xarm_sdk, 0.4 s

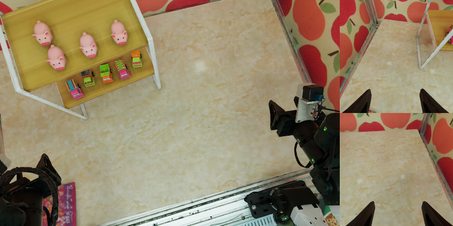R 280 -346 182, 81 -13 -57, -15 -99 1, 70. L 301 337 214, 80 16 -58, 19 -98 -2, 70. Camera 235 -2 769, 18 -5 -98, -27 -96 0
right.set_servo_cartesian([279.7, -345.7, 182.1, 178.9, -55.0, -7.7])
right.set_gripper_position(631)
left.set_servo_cartesian([301.0, 336.6, 214.1, -178.3, -54.4, 9.6])
left.set_gripper_position(629)

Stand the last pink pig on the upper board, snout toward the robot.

right.set_servo_cartesian([279.7, -345.9, 182.0, 178.9, -55.0, -7.7])
right.set_gripper_position(628)
left.set_servo_cartesian([277.6, 351.5, 182.6, -180.0, -55.2, 10.0])
left.set_gripper_position(635)
